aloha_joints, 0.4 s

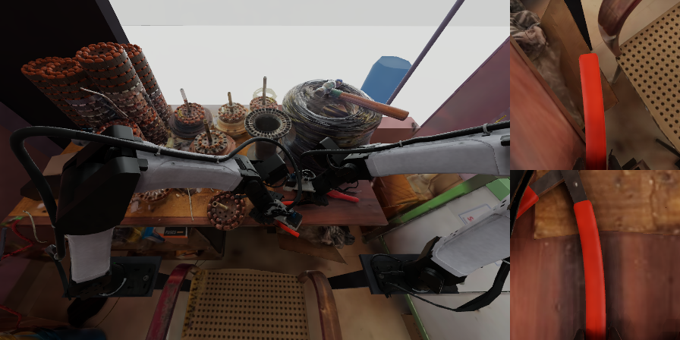R joints 39 101 52 -24 -26 -45, 218 -124 18, -7 52 -85, 100 0 -9, 13. L joints -62 124 84 -33 29 63, 148 -48 18, -29 -46 -84, -79 62 -7, 13. Camera -39 27 554, 59 -1 -81, -1 -100 0
[-1.082, 2.165, 1.474, -0.572, 0.504, 1.095, 0.14, 0.686, 1.767, 0.907, -0.411, -0.456, -0.789, 0.14]

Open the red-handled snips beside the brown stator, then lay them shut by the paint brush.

[-1.070, 2.143, 1.412, -0.507, 0.518, 1.082, 0.00, 0.694, 1.788, 0.932, -0.409, -0.468, -0.788, 0.00]
